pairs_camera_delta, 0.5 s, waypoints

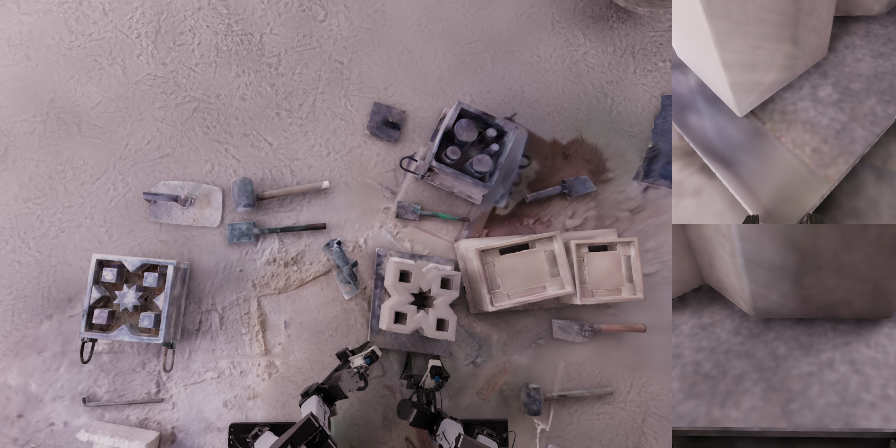R 269 414 1347, 5 -80 60, 99 13 10, 90. L 98 374 1322, 63 -45 63, 61 79 -6, 22. Camera 1377, 6 -12 -99

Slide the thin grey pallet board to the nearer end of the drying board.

R: position x=+4 y=-15 z=-12 rotation rx=+3.8 ry=+1.2 rz=+3.0 grip=-1 | L: position x=+16 y=+1 z=-8 rotation rx=+0.2 ry=+2.6 rz=+2.3 grip=+1
